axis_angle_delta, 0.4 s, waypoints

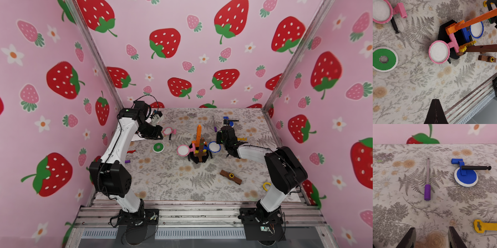R 441 -165 97, 83 0 -56, -1 -100 -2, 39. L 328 197 227, 15 -48 -86, -37 -84 41, 0. Camera -118 62 886, 63 0 -78, -1 -100 -1

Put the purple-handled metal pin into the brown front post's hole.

right position: 5.3 0.5 -4.1; rotation: -0.07 0.99 0.13 10.9; gripper: 4.0
left position: -2.7 5.4 0.1; rotation: 0.72 -0.69 -0.05 16.5
